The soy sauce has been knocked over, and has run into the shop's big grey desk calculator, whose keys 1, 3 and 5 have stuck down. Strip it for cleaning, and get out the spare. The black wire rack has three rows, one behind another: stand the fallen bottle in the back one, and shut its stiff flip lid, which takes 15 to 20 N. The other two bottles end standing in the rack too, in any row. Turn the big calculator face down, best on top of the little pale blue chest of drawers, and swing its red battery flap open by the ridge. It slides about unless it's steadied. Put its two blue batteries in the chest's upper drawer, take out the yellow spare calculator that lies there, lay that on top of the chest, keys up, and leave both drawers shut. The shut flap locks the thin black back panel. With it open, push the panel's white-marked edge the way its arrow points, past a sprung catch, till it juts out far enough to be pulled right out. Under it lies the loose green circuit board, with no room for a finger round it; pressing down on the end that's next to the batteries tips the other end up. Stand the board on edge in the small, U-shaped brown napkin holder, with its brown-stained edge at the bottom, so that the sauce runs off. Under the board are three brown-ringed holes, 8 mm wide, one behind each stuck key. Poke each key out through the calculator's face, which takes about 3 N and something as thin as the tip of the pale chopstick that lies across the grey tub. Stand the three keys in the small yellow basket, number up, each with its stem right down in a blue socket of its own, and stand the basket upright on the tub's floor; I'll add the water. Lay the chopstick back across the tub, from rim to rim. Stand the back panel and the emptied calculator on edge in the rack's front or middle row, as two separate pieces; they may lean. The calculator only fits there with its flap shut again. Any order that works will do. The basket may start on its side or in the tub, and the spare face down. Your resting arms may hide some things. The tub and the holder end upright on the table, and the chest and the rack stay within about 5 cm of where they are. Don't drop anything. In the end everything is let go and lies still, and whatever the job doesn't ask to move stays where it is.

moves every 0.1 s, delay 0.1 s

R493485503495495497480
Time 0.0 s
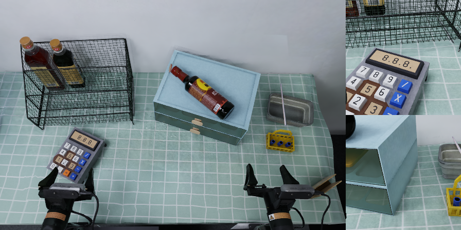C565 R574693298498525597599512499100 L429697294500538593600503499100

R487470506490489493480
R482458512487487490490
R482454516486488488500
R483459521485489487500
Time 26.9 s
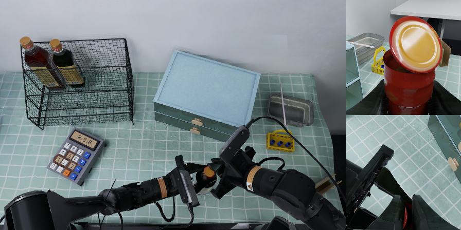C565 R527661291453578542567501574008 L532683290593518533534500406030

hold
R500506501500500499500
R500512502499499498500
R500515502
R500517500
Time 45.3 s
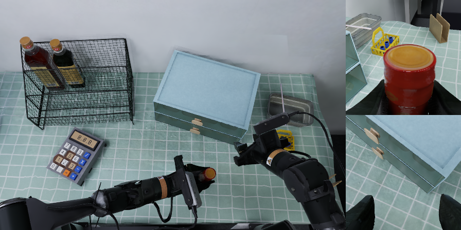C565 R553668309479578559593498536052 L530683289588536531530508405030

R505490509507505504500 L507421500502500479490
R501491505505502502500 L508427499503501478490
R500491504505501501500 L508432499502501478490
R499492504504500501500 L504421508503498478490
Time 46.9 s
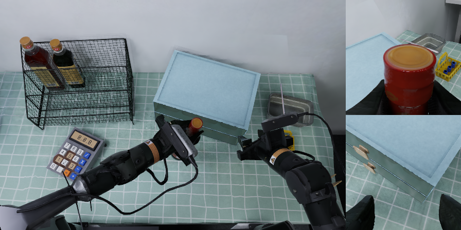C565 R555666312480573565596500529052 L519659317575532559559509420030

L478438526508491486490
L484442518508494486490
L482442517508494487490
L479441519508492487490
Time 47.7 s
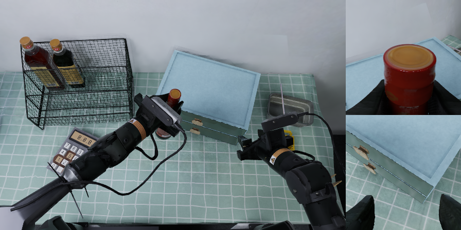C565 R555665312480573565596500529052 L505653334560530574575509435030

L472438518509492487490
L479441512510494488490
L477441511510494489490
L474441512510493489490
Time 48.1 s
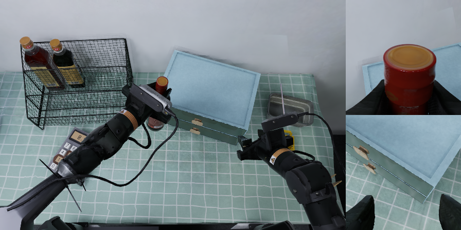C565 R555665312480573565596500529052 L495650342551530581583508445030

L469439514510492489490
L464437515510491490490
L462437514510491490490
L462437512510492490490
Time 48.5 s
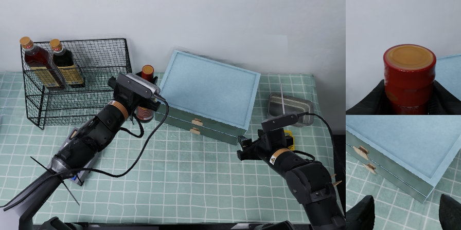C565 R555665312480573565596500529052 L486647348541530586589508455030

L475441505511496490490
R488504505500496500500 L474440504512496490490
R475508511500492500500 L469438506513494490490
R466511515501489500500 L462435508513492490490
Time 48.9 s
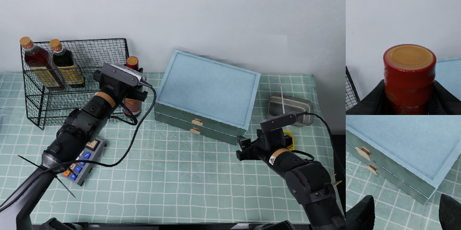C565 R553665312478572566595500531052 L476645353534533588592507462030

R463514515500489500500 L457432508515490491490
R475511509500493500500 L469435503516493492490
R475513507499493499500 L469435501515492491490
R471515507500492499500 L465435502515491491490
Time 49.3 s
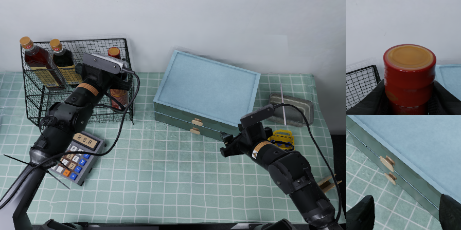C565 R542668316471571564591500542052 L465641357526534590595506470030

R463519506500489499500 L459434501515490491490
R461520503500489500500 L454432501515489491490
R474516501499493499500 L468436497516492493490
R475516500499493499500 L469436496516492493490
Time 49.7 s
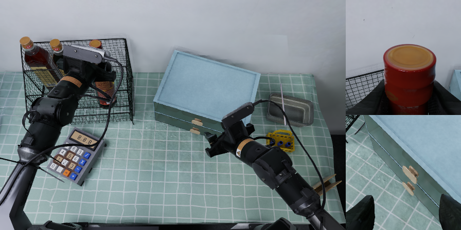C565 R531671318463570561585499552052 L453637359518534592598504479030

R471518498499491499500 L468436501516491493490
R463521496499489499500 L465435507516491493490
R462522494499489499500 L465435511516491494490
R462522491499489499500 L474440518516493495490
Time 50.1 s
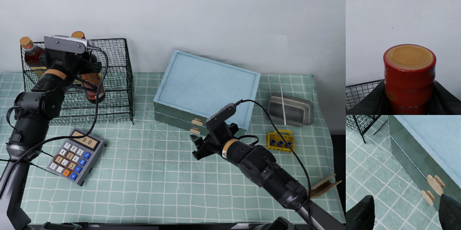C565 R520675317457570557579499561052 L443632362511533594599503487030

R463522489499489500500 L482445523515494495490
R465522488499489500500 L488448524515496495490
R465523485499489499500 L491449524515496494490
R465523482499489499500 L492448524515496495490
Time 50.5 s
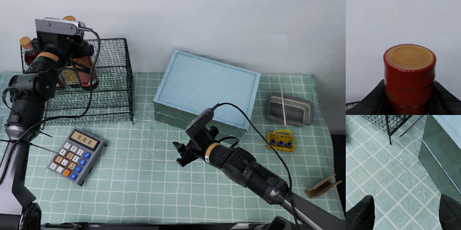C565 R508680314449569551571500570052 L438630372507533594600504491030

R467523481499490499500 L493446522516497495490
R468523480499490500500 L493446518516497495490
R468523478499489500500 L493447516516497496490
R470523478499489499500 L494447513516497496490
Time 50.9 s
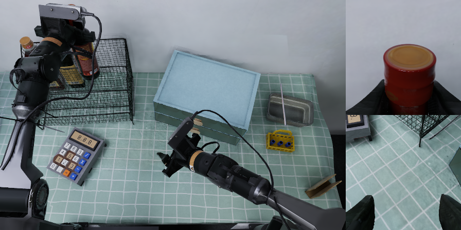C565 R496685308443569545562500579052 L437630382506533594600503492030

R482518485499493499500 L494449514516497496490
R493513492499497498500 L493449515516497496490
R500509497 L494454512516497496490
R502508499 L494458508517497496490
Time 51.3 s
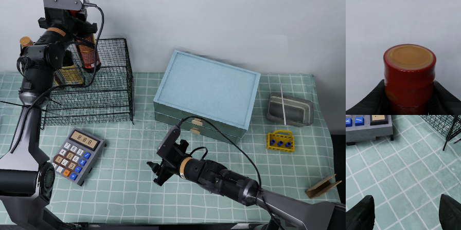C565 R489688303439568540555500583052 L437632390506534594600503493030

R502508499 L494455500517497496490
R502508499 L494454497518497496490
R502507499 L495455495518498496490
R502505499 L495458494517498496490
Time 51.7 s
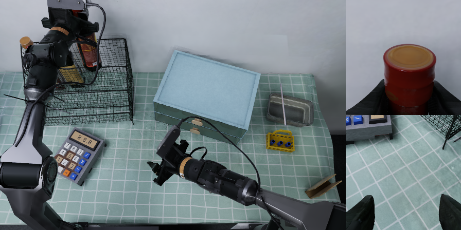C565 R490689303440569540556500583052 L436636394505533594600503494030

R502503499 L496458493515498496490
R501502500 L496461493514498496490
L496464493513498496490
L496466494513498496490
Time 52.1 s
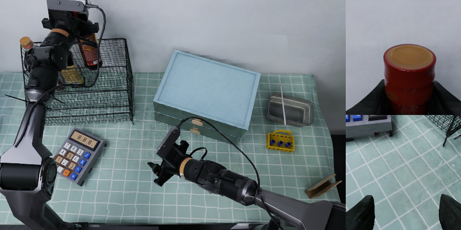C565 R490690303440569540556500583052 L436635394505530595600503494030

L496469495512498496490
L496472495511498496490
L496472495511498497490
L496472495510498497490
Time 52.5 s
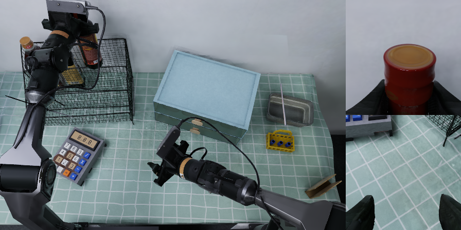C565 R490690303440570540556500583052 L436635394505528596600503494030

L496472496510498497490
L496472496509499497490
L496472496509499497490
L496472496509498497490
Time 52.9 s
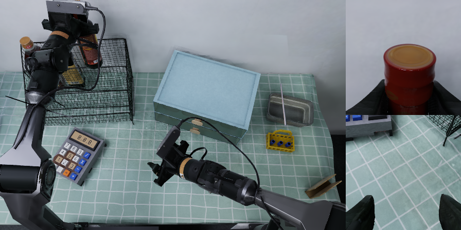C565 R490690303440570540556500583052 L436635394505527596600503494030

L496473496509498497490
L497474496508498497490
L498476496507499498490
L498477496506499499490
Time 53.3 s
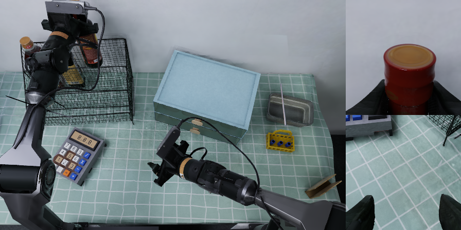C565 R490690303440570540555500583052 L435635394504525597600501495030

L499479496506500500490
L499482496505500499490
L499486498504500500490
L500492499
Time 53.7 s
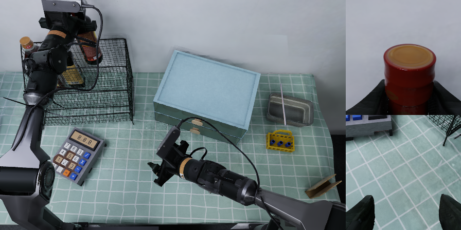C565 R490690303440570540555500583052 L435631393504521598600500496030

L500498500
hold
L500503501
L500503501
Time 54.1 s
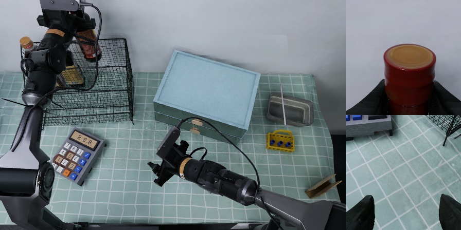C565 R490690303440570540555500583052 L435629393504519598600501496030

L500506504
L500509508499499499490
L499511511
L499514514
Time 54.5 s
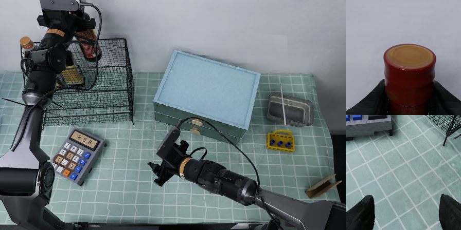C565 R490690303440570540555500583052 L435629394504519598600500496030

L500512511
L500508507
L501510504
L501512502
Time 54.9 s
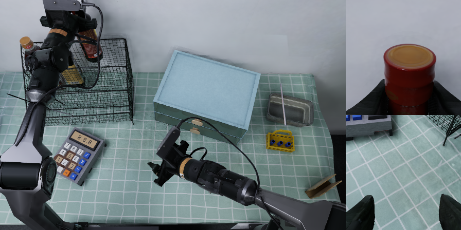C565 R490690303440570540555500583052 L435632396503520598600500497030

L500516502500498500490
L501521502
L502523501
L503522500499499501490
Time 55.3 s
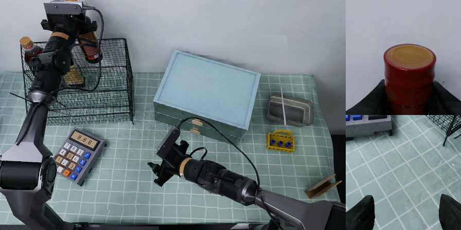C565 R490690303440570540555500583052 L433636397501520598600500499030

L505529500
L506537499500499500490
L507532499
L507535499
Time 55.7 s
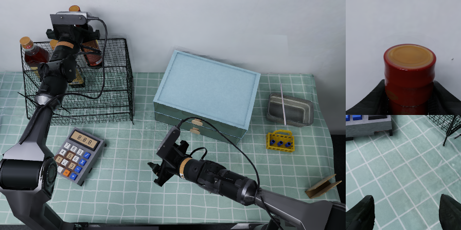C565 R490690303440570540555500583052 L433646397498520598600500502030

L507538499501503500490
L506532499501503501490
L506537500500504501490
L505540500499504500490
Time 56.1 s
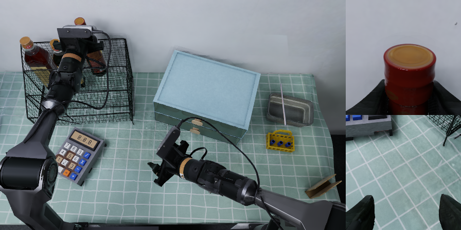C565 R490690303440570540555500583052 L433655396499519598600500501030

L505536500499504499490
L504534500
L502530500
L501526500
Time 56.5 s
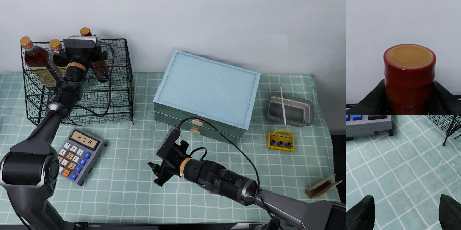C565 R490690303440570540555500583052 L435665395502519598600499498030

L500521500
L500519500
L500518500
L500519500
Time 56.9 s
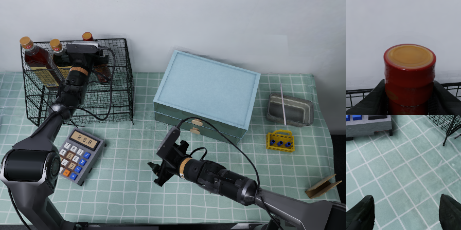C565 R490690303440570540555500583052 L435669395503519598600499497030

L500519499
L500520499
L500520499
L500516499
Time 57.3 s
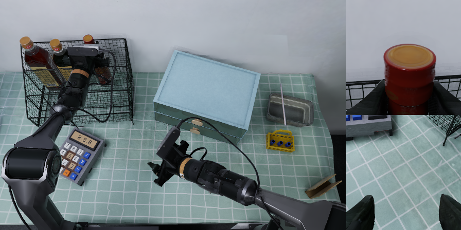C565 R490690303440570540555500583052 L435672395503518598600499497030

L500513499
L500512499
L500512500
L500512500
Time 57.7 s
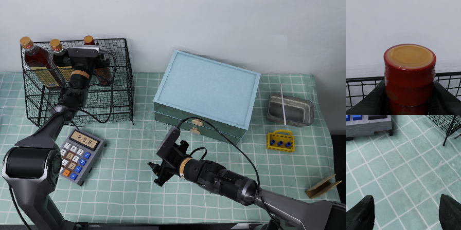C565 R490690303440570540555500583052 L435673395503518598600499497030

L500512499
L500511499
L500511499
L500510500497499501490
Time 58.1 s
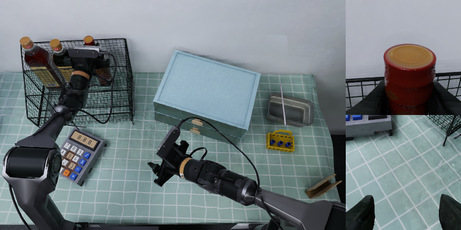C565 R490690303440570540555500583052 L435673395503517599600500497030

L500510500
L500509500
L501509500
L502508499
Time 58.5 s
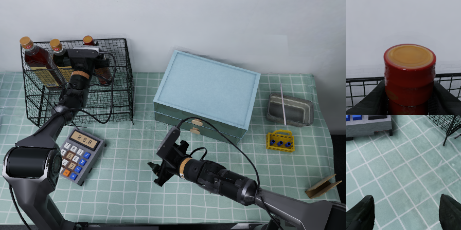C565 R490690303440570540555500583052 L434673395502517599600499498030

R487498506500499501500 L501506500498501500514
R473496512 L501504500499501500513
R462492517501498501500 L500502500499500499510
R471491514 L499511499496500499500
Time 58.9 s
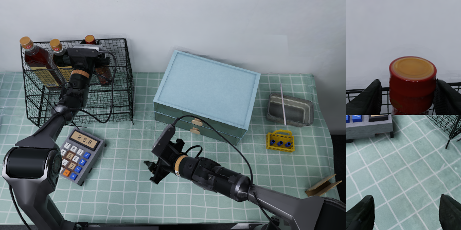C565 R484691306440570539555500584052 L435667396503510599600500497041

R470493513 L499521499493500500500
R466495514501498502500 L498525499491499500500
R460496517 L498525499491499500500
R470496512 L498526499491500500500
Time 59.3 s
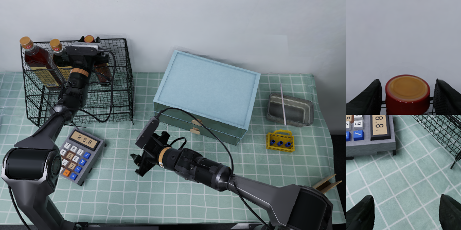C565 R475690310440570538553499585052 L435666396504509600600499497041

R470497512501498502500 L498521487491500500500
R466499513 L497513475491500500500
R460500515501497502500 L496505465493499500500
R470499510 L496503474495499500500
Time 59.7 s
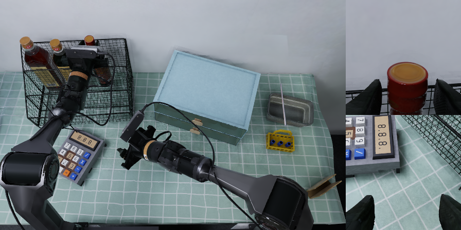C565 R464692315438569538551499586052 L435666391504512599600499496041

R470501509 L498501474496500499500
R466503510500498502500 L499500472496500498500
R460506513500497502500 L499497466496500498500
R471503509 L499501476496500499500
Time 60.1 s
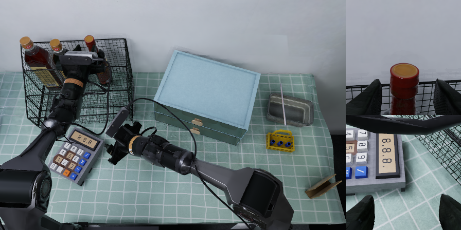C565 R453695318437569536549500587052 L435661382504511599600498496041

R472505507 L501500476497501498500
R468507508501498502500 L502498473498501496500
R462510510501497503500 L503495468498501495500
R473507507501498502500 L502499478498501497500
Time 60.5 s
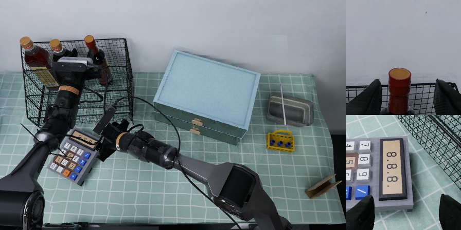C565 R443699321436569534547500588052 L435655373505508600600495495041

R473510505501497502500 L503500477498502497500
R470512505501497502500 L504501473498502496500
R464515506501496503500 L505498467499502495500
R474510503500497502500 L504501476498501496500
